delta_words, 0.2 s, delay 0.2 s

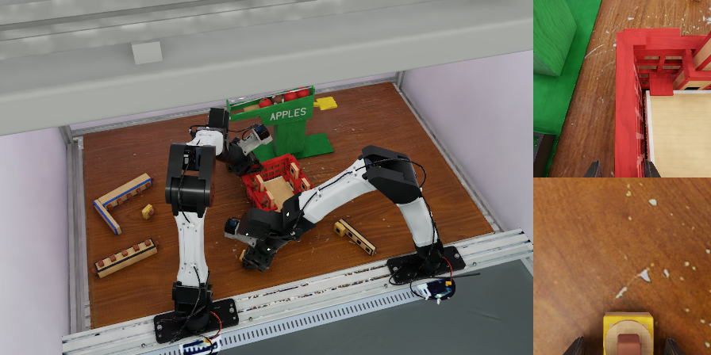R -28 1149 757, -44 88 17, 35 -1 94, 56. L -13 1061 1012, 65 69 32, 44 0 -90, 27. Camera 1164, 1 74 67, 100 -1 0

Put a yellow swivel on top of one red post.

R left 4 up 4 away 1 tipleft 1 open 1 L right 0 open 1
